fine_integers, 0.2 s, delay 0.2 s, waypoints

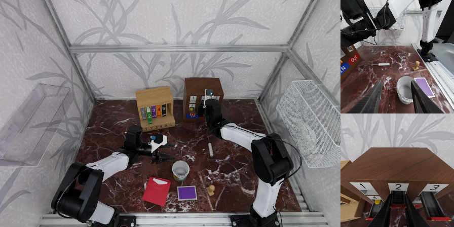R 538 -133 190, 95 2 -31, 2 -100 0, 27. L 258 49 172, 0 -98 -19, -100 0 0, 57. Camera -119 59 889, 64 0 -77, -1 -100 0
53825,-13312,18960,-25344,-243,-18334,2740,25762,4878,17212,13507,-13454,11084,5655

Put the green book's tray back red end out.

53737,-13208,18277,-25450,-181,-18088,0,25838,4918,17279,13574,-13483,11115,5692
